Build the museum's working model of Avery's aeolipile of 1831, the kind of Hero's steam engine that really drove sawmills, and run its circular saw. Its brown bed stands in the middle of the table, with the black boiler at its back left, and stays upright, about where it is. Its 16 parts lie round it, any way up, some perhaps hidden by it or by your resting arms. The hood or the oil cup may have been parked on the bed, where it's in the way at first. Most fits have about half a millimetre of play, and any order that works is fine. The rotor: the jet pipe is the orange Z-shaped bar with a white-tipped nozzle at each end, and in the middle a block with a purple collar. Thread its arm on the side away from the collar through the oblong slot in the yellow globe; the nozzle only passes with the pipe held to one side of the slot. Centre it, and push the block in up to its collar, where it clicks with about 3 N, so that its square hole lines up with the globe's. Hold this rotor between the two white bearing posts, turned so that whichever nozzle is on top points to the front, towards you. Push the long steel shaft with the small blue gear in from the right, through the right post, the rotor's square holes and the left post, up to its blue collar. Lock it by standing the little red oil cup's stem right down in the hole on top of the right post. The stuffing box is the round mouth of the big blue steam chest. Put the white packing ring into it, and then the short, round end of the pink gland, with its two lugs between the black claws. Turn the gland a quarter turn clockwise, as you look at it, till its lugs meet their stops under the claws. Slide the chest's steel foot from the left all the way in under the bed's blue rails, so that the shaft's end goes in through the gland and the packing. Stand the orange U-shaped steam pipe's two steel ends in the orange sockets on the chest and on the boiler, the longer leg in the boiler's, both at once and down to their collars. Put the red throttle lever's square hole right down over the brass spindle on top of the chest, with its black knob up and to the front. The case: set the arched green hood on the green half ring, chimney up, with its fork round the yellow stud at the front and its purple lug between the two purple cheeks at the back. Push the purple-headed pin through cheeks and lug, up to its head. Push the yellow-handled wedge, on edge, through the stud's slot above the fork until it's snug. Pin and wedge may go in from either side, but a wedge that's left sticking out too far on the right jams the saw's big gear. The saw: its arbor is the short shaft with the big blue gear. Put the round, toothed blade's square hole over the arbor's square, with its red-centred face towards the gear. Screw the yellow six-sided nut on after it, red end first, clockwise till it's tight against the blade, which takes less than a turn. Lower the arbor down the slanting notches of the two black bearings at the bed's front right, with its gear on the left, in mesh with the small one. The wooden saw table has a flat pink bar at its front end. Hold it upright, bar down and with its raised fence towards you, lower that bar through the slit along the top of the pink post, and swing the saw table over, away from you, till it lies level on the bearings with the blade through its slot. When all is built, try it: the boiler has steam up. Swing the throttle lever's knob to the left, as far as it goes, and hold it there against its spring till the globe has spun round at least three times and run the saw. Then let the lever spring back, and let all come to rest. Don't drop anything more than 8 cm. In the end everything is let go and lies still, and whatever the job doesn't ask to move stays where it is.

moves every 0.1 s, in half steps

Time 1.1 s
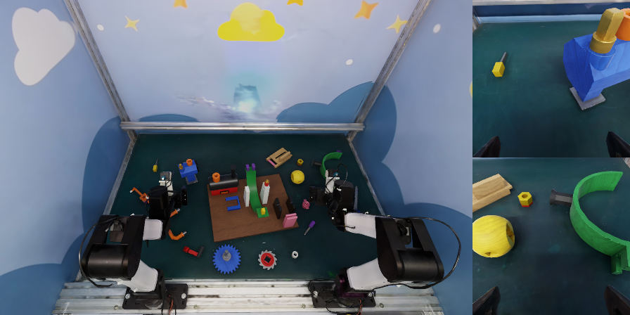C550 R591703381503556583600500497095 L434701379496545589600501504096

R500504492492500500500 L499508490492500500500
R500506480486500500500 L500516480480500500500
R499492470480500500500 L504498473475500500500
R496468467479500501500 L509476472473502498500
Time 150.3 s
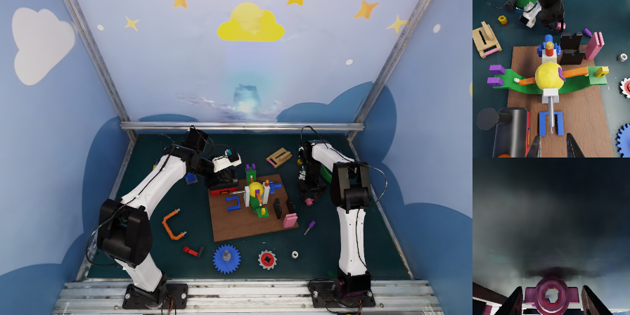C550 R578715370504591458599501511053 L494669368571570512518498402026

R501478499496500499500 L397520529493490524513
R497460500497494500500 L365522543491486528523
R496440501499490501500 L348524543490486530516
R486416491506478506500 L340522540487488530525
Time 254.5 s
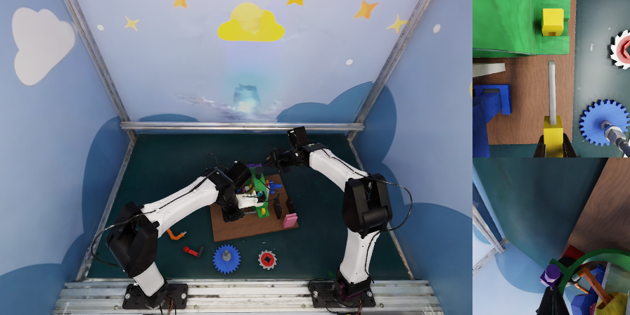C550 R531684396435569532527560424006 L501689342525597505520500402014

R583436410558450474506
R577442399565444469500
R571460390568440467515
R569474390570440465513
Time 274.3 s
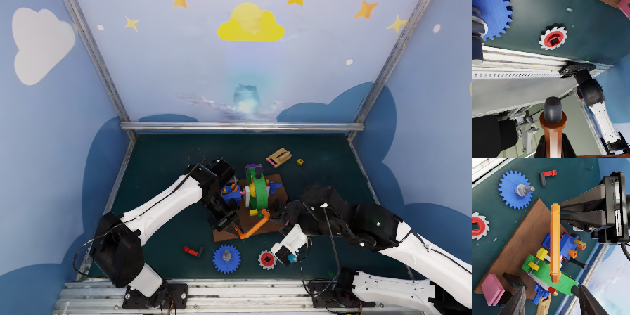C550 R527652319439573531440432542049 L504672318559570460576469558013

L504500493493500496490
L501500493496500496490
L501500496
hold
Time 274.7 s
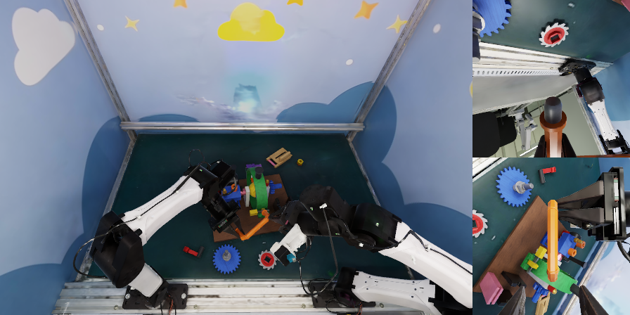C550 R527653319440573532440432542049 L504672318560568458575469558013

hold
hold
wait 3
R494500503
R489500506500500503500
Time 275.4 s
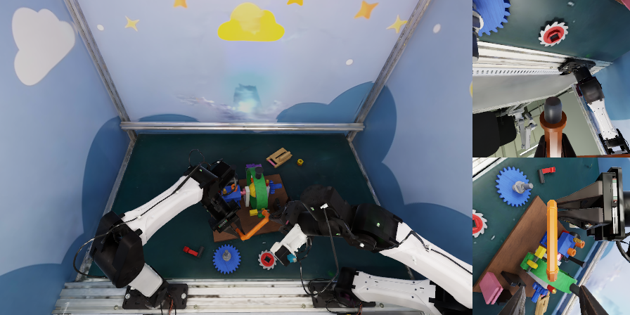C550 R527652319439573532440431541049 L505672318561567458575469558013

R479506510
R472514514501500504500
R469526514
R472528514499500501500
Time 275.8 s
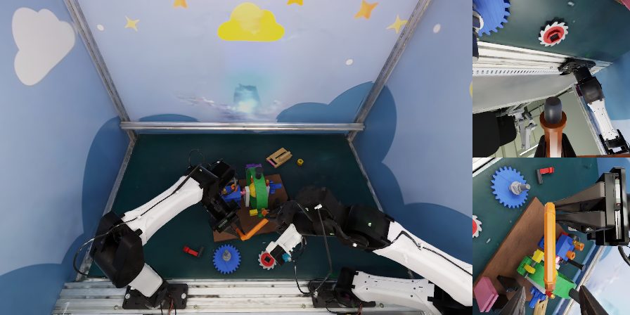C550 R524655320439572532440431541049 L505672318561567458575469558013

R476524513
R480512511
R483512508499500501500
R484512507
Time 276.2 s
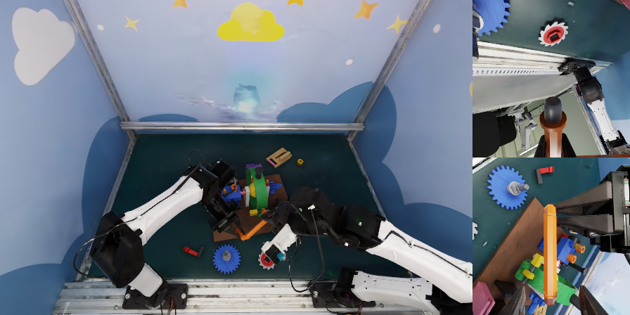C550 R522658322438572532441431541049 L505672318561567458575469558013

R486516508
R487518507497500497500
R486516506
R486514506
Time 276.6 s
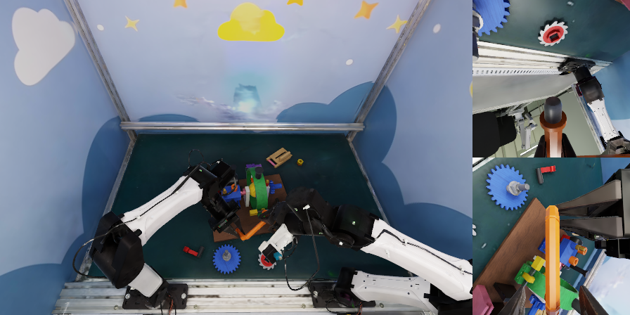C550 R521660322439572532440431541049 L505672318561567458575469558013

R490510504
R493506504
R494504503
R494506503
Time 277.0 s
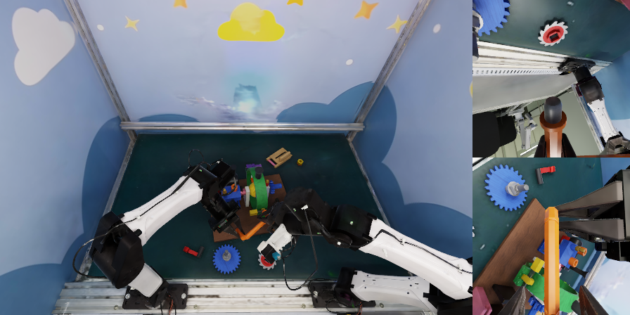C550 R520660323439572532440431541049 L505672318561567458575469558013

R496506501
R497506503
R497506503
hold
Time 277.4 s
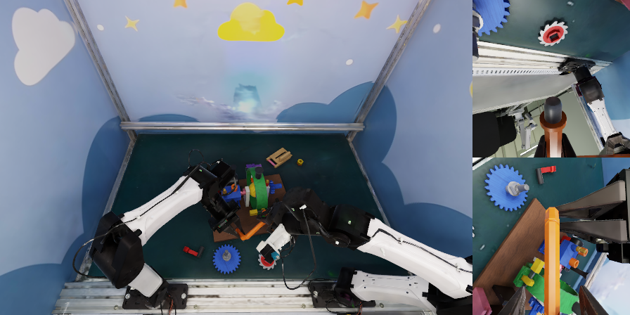C550 R519661323439573532440432541049 L505672318561567458575469558013

hold
hold
hold
R500500500499502501460
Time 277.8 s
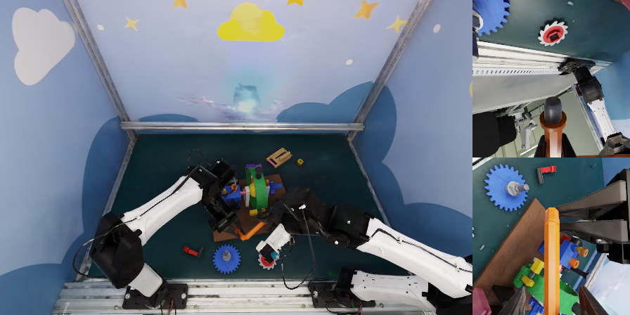C550 R519661323439573532440432541040 L505672318561567458575469558013

R500500500499502501460
R501500499499502501470
R501498499499502501488
R501500499499502501488
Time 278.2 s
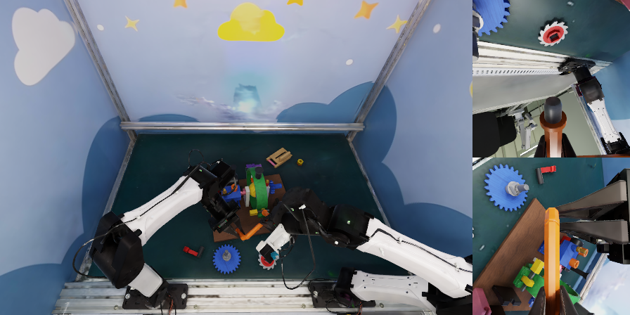C550 R519661323439573532440432541013 L504672318561567458575469558013

R501500499499500501488
hold
hold
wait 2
L500500497499500501514
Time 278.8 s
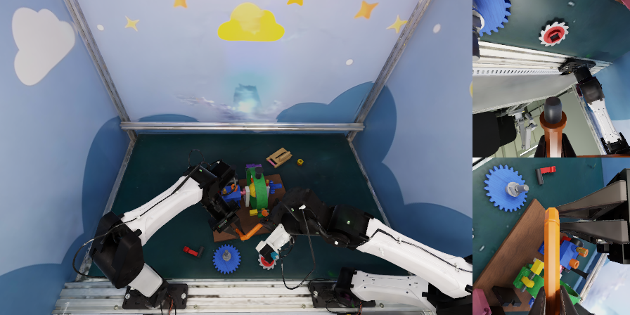C550 R519661323439573531440432541013 L504672317561567458575469558013

L499500496499500501514
L490494496497500503512
R500496500 L482490496496502504500
R500494500 L473480504496502504500
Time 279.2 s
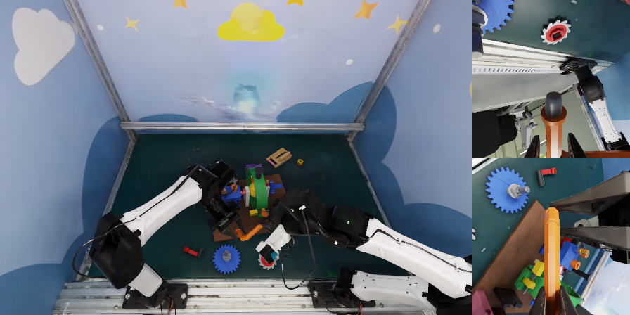C550 R519662323439573530440432542013 L503671317560567457575470558026

R500496500 L466470514
R500496500 L466466525499500501500
R500494503 L466470528499500501500
R500496503 L473484521
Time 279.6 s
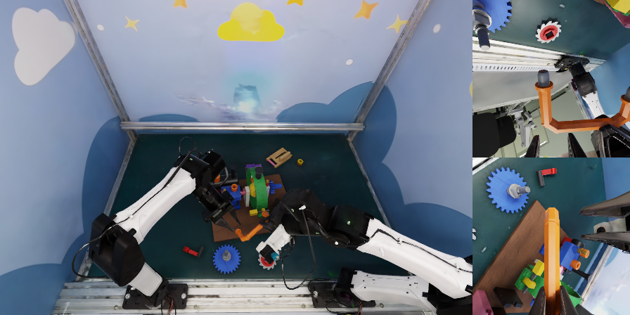C550 R519662322439573530440432542013 L499663322562568461574466559026

R499496501 L477494514494502503500
R499496501 L484504504493504504500
R499496501 L489508500493504504500
R499496501 L494510500494502503500
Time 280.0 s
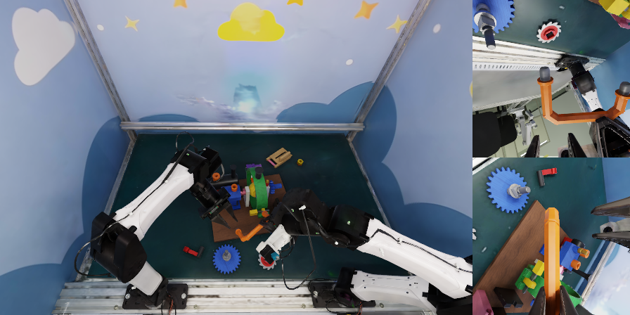C550 R519662322439573530440432542013 L497662322562567460574466558026

R499496501 L496510501494502503500
R499496501 L497510503494500503500
R499496501 L497510503494500503500
R499496501 L497510503
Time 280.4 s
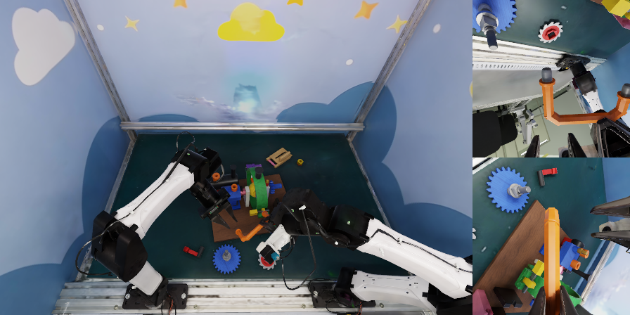C550 R519662322439573530440432541013 L497663323561567459575468558026

R499496501 L499506501
R499496501
hold
hold
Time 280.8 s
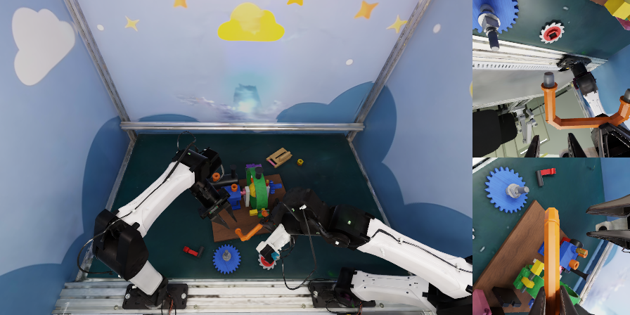C550 R519661323438572531440431541013 L497663323561567458575468558026

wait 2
L486516503503496514500
L473530504505492528500
L450550504508482548500
L432562502511472562500
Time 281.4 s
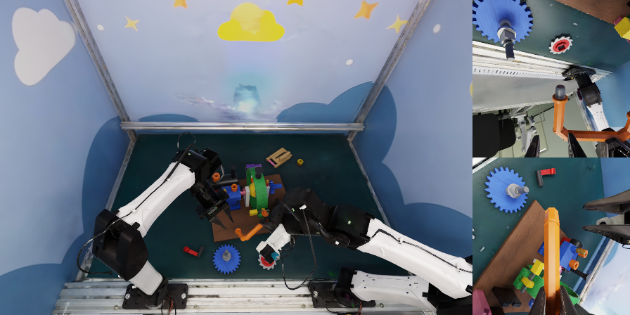C550 R519661323438572531440431541013 L493668323553575461576478561026

R500498508492512500490 L412568499518460575507
R500496517483522500490 L400566501526452581507
R490488535469540503490 L395566502533444579508
R483484548458556505490 L395566508538438578500
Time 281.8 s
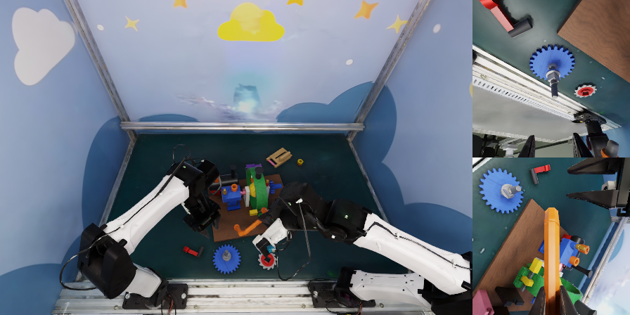C550 R517658326441574531445434552013 L479678321527593476567499574035

R473480563449570508490 L402564512543436567500
R467478572445580512490 L409560516548436557500
R467484580443586514490 L428562512544444541500
R467490583442588515490 L445562510538454530500
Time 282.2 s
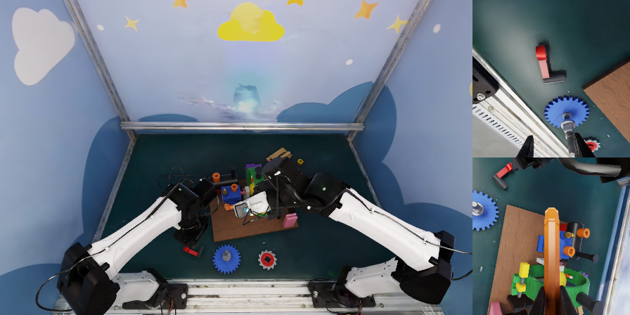C550 R510652339447578533473448581013 L467688318503600495547503588036

R468504585443590517490 L463562505525468520500
R468512585443592517490 L473560501517478514500
R467526583445594515490 L484546504513486507500
R467534586446594517490 L491534508511490503500
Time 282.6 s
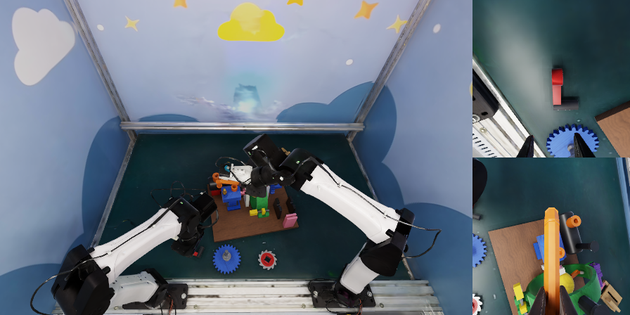C550 R502652354453582534515470594013 L462698316495600498538503592036

R464542589450592518490 L497516511513494501500
R463546590455590519490 L499508513511496500500
R468552579463578517490 L497502508510496501500
R476558563470564513490 L496502507508496503500
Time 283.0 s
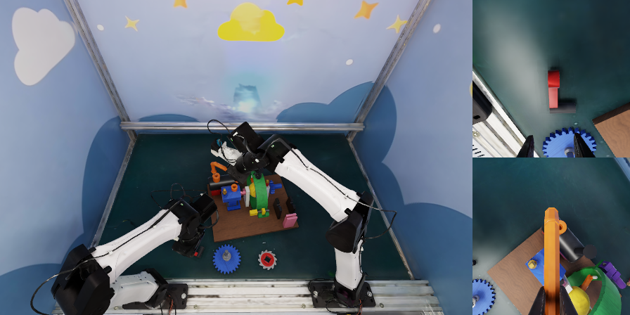C550 R494657368458584534552491585013 L463699317496600500537501593036

R491560540476546507490 L494502506508496503500
R497556528483534503490 L493502504508498503500
R501544518490522501490 L494502503506498503500
R501538513494514500490
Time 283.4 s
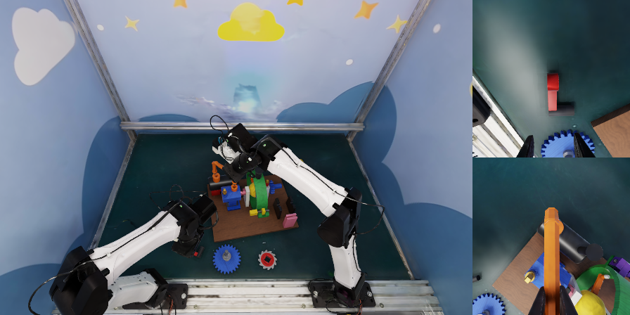C550 R493663371461586533564499577013 L462699317495600503536499593036

R503536511497510497490
R504530510499508499490
R504522510499506499490
R504518510500506497490
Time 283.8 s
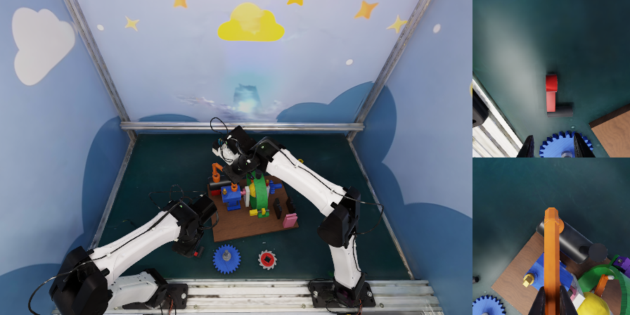C550 R493666371462586533565500576013 L462699317495600504535499594036

R503514509501506499490
R503514509501506499490
R504514507
R504508504
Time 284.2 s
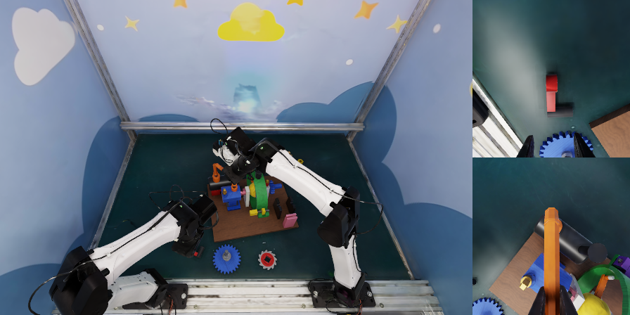C550 R493667372463587533566499575013 L462699317495600504535499594036

R503502503
hold
hold
hold
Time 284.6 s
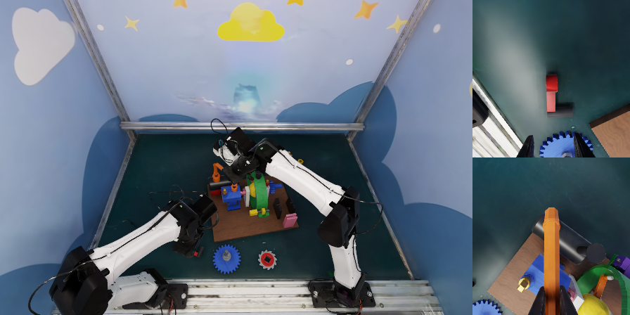C550 R493668372463587534567499574013 L462699317495600503535499594036

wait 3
R500502500
R499508501
R499510501
R499506501
hold
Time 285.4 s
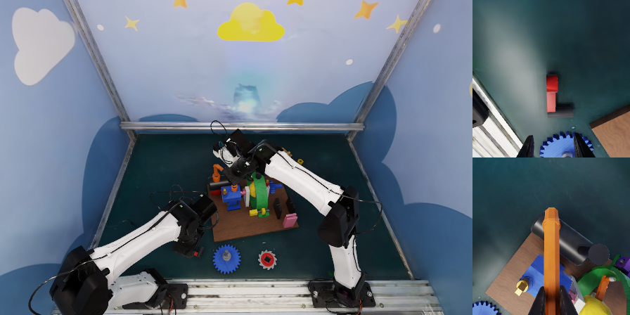C550 R493670373464587534567499574013 L462699317495600503535499594036

hold
R500496500
R500494500
R500494500
R500496500
R500496500
R500496500
R500496500
R500496500
R500496500
R500496500
R500496500
R500496500
R500496500
R500496500
R500496500
hold
hold
hold
R500496500
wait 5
R500500500
R501504499
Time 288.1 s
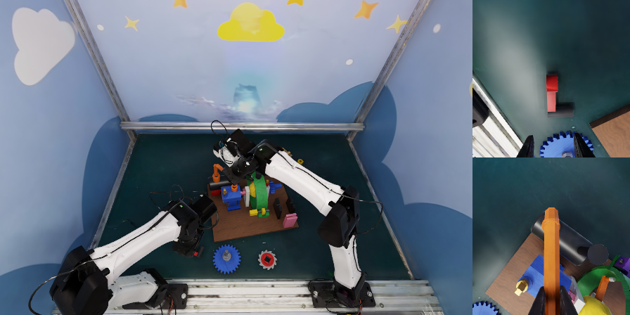C550 R493669373463587534567499574013 L462699317495600503535499594036

R501512499
R503518497497500497490
R503528494496500496490
R503532494494500494490
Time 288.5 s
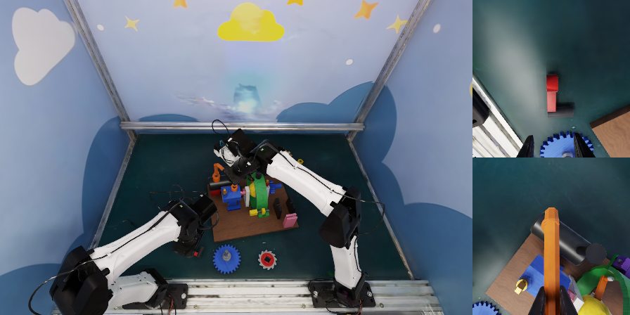C550 R494669373463586535567499574013 L462699317495600503535499594036

R504536493493500493490
R506540492493500493490
R507542490492500491490
R509546489492500491490
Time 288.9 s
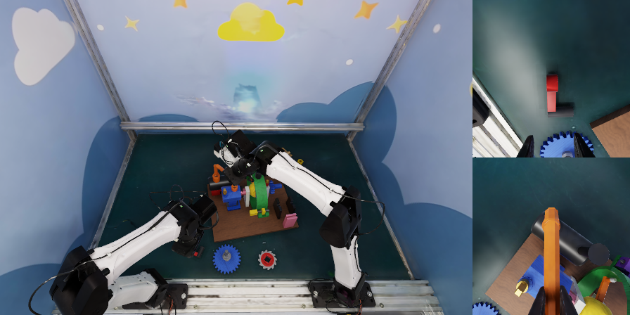C550 R493670373462586534567500574013 L462699317495600503535499594036

R510548490490500490490
R511548489492500489490
R511546489492500489490
R513550487490500487490
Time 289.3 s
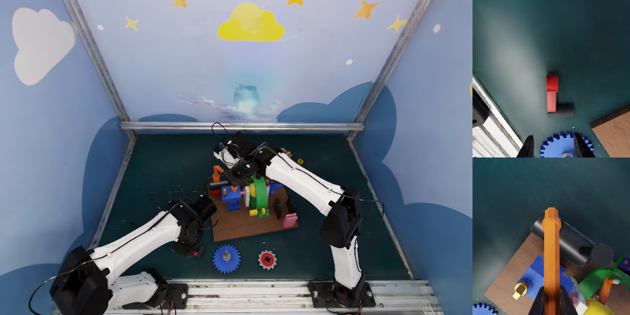C550 R493672373463586534567500574013 L462699317495600503535499594036

R514548486490500487490
R514548486490500487490
R516546487490500487490
R516546487490500487490
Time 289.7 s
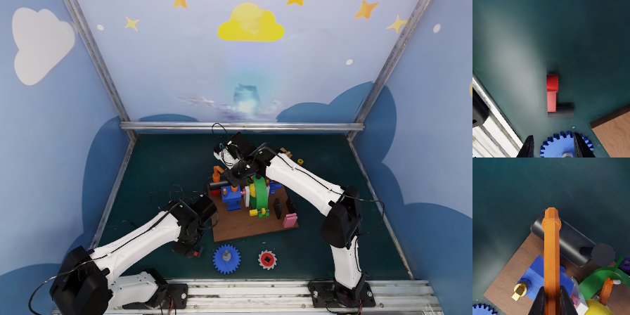C550 R493672373462586534567500574013 L462699317495600503535499594036

R516546487490500487490
R514546486490500487490
R514546486490500487490
R514546486490500487490
R516544487489500486490
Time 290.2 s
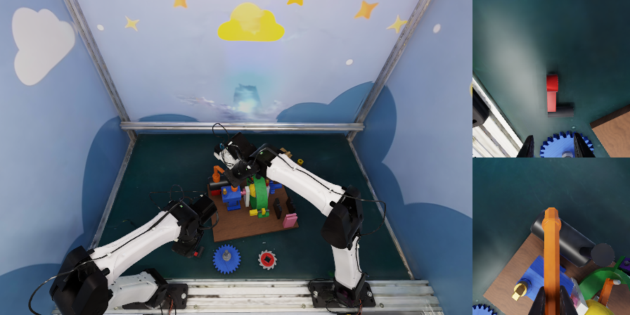C550 R493672373462586534567500574013 L462699317495600503535499594036

R514544489490500487490
R513542490490500487490
R507530493493500490490
R499504499497500497490
R496490501500500500490
R496492501
R497494500
R497494500
R497496500
R497496500
R497496500
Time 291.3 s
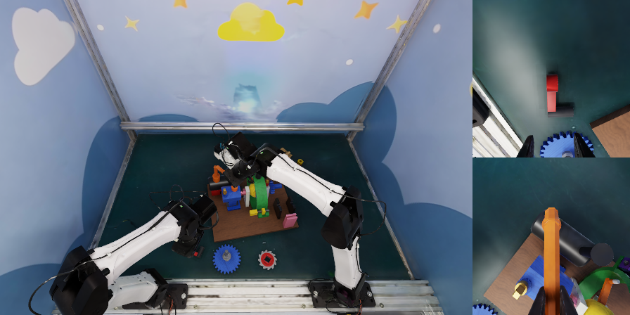C550 R493671372462586534567500574013 L462699317495600503535499594036

hold
hold
R497506500
R497506500
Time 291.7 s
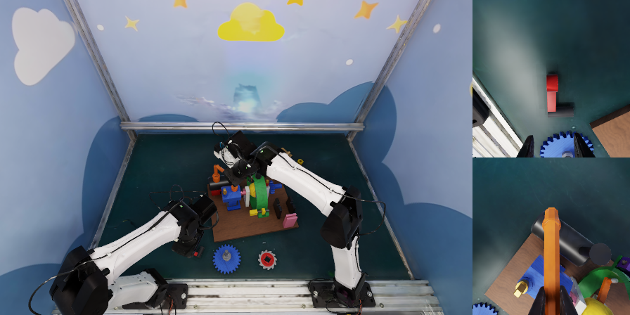C550 R493671373462586534567500574013 L462699317495600503535499594036

R497506500
R500504500
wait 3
R500504500
R501506499
R503510497499500496490
R504514496
R506518494496500496490
R509520494494502494490
R511524492494502491490
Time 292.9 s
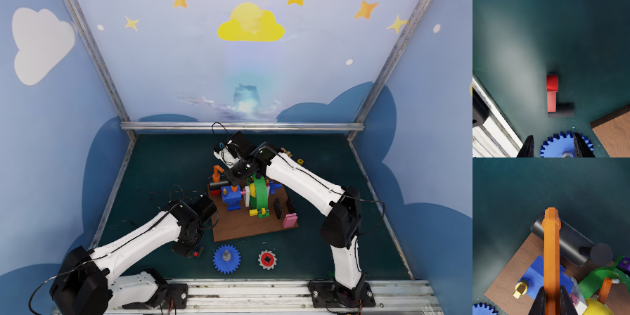C550 R493671373462586534567500574013 L462699317495600503535499594036

R513528490493500490490
R514530489492500491490
R516530490492502491490
R516534487490502490490
R517538483490500487490
R519542482490500487490
R521546482489500486490
R524550482487502484490
R524554479486502483490
R526558480485502482490
R526564478485500482490
R528566478485502482490
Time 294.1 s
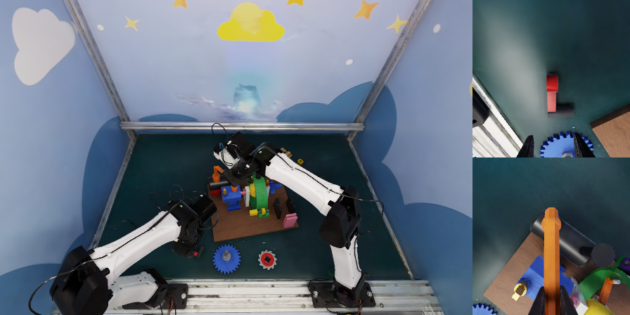C550 R493672373463586534567500574013 L462699317495600503535499594036

R528570478483502480490
R500500500500500500490
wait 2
R501504499
R503504497499500499514 L506506506503500497500
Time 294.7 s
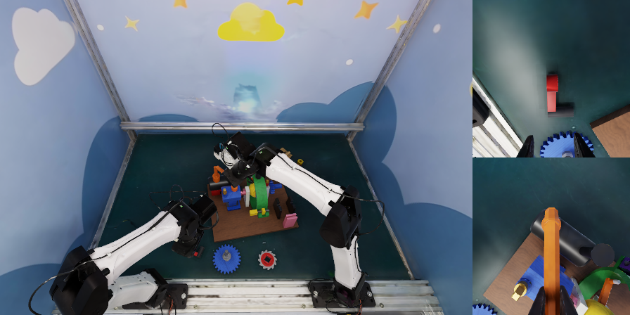C550 R493672373463586534567500574013 L462699317495600503535499594036

R503504497499500499510 L511514511507500496500
R509502492497500497508 L515530518509500494500
R509494492499500499500 L520542523511502494500
R516480479496500499500 L511556517509500497500
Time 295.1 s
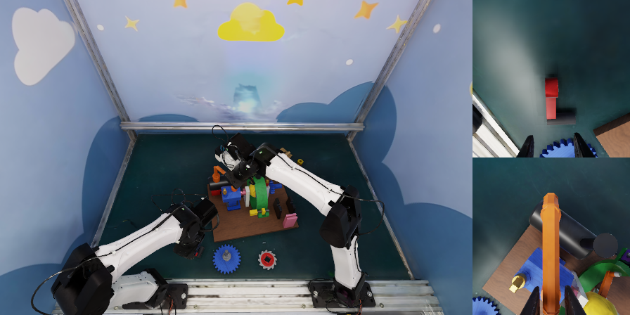C550 R496674371466589531567500574023 L462705317495600503536499593036

R523468466493500496500 L507564510506500500500
R533454442490502496500 L501558507504500501500
R537436421487506496500 L500550508503498503500
R542440394484508498507 L503532514
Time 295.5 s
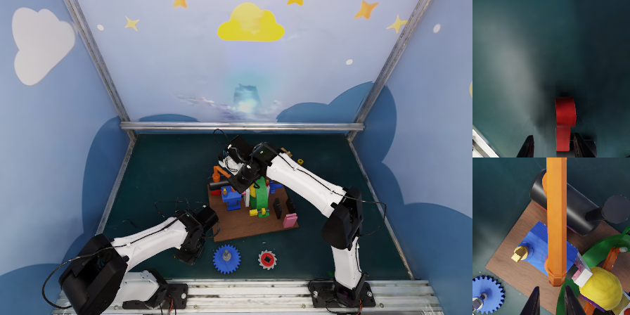C550 R501674363474594523568501574024 L461714315492600500537503593036

R545446374483510497507 L504522516507498499500
R550476363482514496514 L506510517509498497500
R553508360479516490510 L504504516507498499500
R563538365479516487510 L503502514506498500500
